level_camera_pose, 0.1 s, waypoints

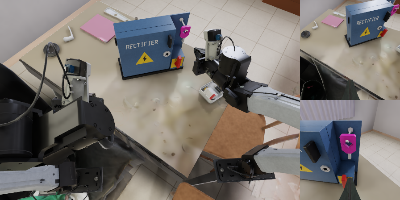R 177 486 459, -35 24 90, 93 2 36, 0. L -134 392 213, 8 58 81, 99 0 -10, 0. Camera 693, 2 88 47, 100 -2 0
R544622365465524590593502536000 L467598303508558581599500490000

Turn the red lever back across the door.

R546635363465532588593501537000 L467598303509557581599500488000
